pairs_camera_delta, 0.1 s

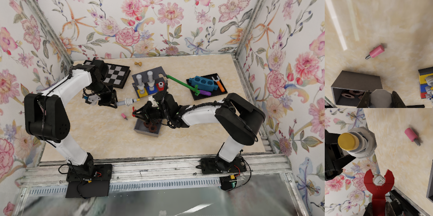R -122 29 801, -90 6 44, 36 69 63, 15. L -235 -19 862, 29 50 82, -4 -85 53, 27. Camera 834, -3 -53 -85

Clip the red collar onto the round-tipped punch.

R: position x=-7 y=-16 z=-9 rotation rx=+2.8 ry=-2.6 rz=+2.7 grip=-15 | L: grip=-27
